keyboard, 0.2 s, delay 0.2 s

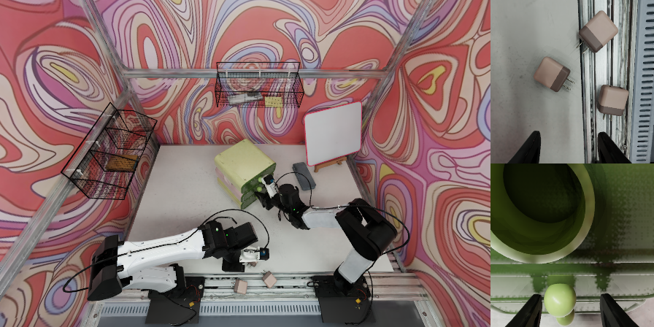R 74 780 491, -59 38 71, 77 1 64, 50. L -16 769 195, 26 96 1, -6 3 -100, 51. Camera 883, 0 77 64, 100 0 0

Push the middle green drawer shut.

R> x1 L> a1 f16 s21 x1
